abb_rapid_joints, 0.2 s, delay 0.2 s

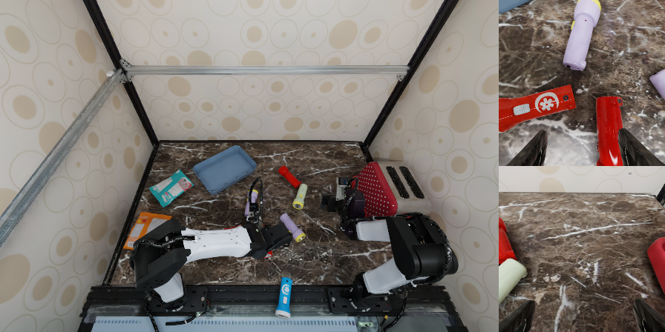R joints 2 90 22 39 3 0, 381 -296 70, 88 -1 -48, 0 -100 2, 93. L joints -68 94 57 -39 -36 -68, 210 45 86, 62 4 -78, 7 -100 1, 65. Camera -124 68 879, 63 -1 -78, 0 -100 1
T_ROB_R: MoveAbsJ [2.1,89.5,22.3,39.0,3.4,-0.3], vmax, fine, tool0;
T_ROB_R: g_MoveTo 92.8;
T_ROB_L: MoveAbsJ [-68.0,93.8,56.6,-39.0,-36.0,-68.2], vmax, fine, tool0;
T_ROB_L: g_MoveTo 64.6;

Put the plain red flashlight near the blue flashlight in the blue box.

T_ROB_L: MoveAbsJ [-70.8,99.2,64.5,-48.1,-31.9,-74.0], vmax, fine, tool0;
T_ROB_L: g_MoveTo 64.1;
